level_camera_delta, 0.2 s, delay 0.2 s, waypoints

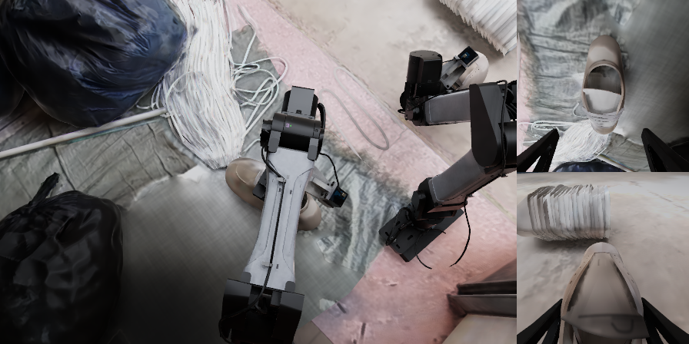R 472 862 516, 71 43 55, 60 2 -80, 83. L 55 765 228, 2 100 4, -53 4 -85, 94. Camera 933, 0 95 30, 100 0 0

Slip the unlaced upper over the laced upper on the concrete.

R500502498497498501495 L500502500500500500501
